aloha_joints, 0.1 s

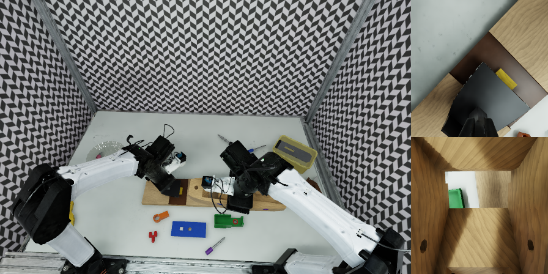R joints 41 73 68 -69 0 -43, 195 -135 177, 20 17 -97, 98 -12 18, 76. L joints -34 95 64 -43 3 10, 284 101 72, 18 -20 -96, -70 -71 1, 10. Camera -110 -51 817, 65 2 -76, 4 -100 1
[-0.595, 1.651, 1.114, -0.755, 0.057, 0.175, 0.11, 0.711, 1.269, 1.193, -1.211, 0.002, -0.757, 0.81]

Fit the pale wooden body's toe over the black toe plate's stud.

[-0.595, 1.681, 1.092, -0.716, 0.062, 0.174, 0.00, 0.711, 1.269, 1.193, -1.211, 0.002, -0.757, 0.38]
